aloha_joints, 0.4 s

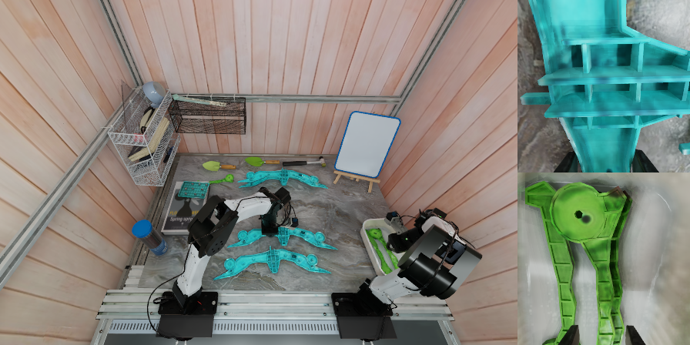R joints -47 87 51 -49 -7 -56, 195 -480 59, 14 3 -99, 16 -99 -1, 31. L joints -46 119 85 -52 5 46, 268 7 29, -2 -11 -99, -100 2 2, 39. Camera -128 67 886, 65 -1 -76, 0 -100 1
[-0.799, 2.080, 1.476, -0.899, 0.093, 0.794, 0.42, -0.819, 1.523, 0.897, -0.860, -0.131, -0.974, 0.33]

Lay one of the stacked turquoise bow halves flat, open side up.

[-0.801, 2.092, 1.453, -0.859, 0.075, 0.776, 0.58, -0.814, 1.585, 0.814, -0.712, -0.110, -0.947, 0.32]
